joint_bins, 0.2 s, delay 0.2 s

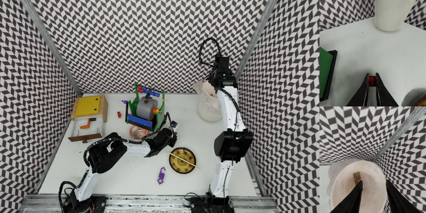R joints -2 116 128 -44 23 -16, 556 -392 337, 75 -43 -50, -22 -88 43, 50. L joints -55 128 75 23 -15 -9, 373 -142 42, 69 -53 -50, -60 -80 1, 15. Camera -103 -68 887, 63 2 -78, 1 -100 -1

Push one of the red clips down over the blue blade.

128 128 128 128 128 128 138 130 95 113 109 125 125 0
